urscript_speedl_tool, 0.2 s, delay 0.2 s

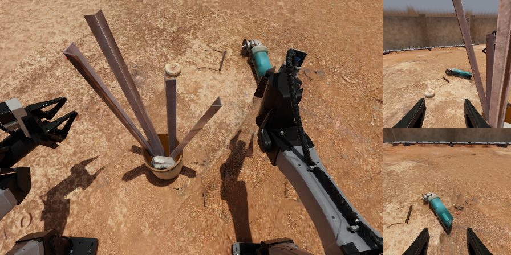R 249 450 386, 41 19 89, 91 0 -42, 48. L -305 438 268, 74 -16 65, 67 7 -74, 49. Camera 759, 0 90 44, 100 0 0

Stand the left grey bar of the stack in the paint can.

speedl(in_tool([0.000, 0.000, 0.000, 0.00, 0.00, 0.00]), a=5) # right
rq_move(122) # right
speedl(in_tool([0.001, 0.001, 0.001, -0.01, 0.01, 0.01]), a=5) # left
rq_move(120) # left
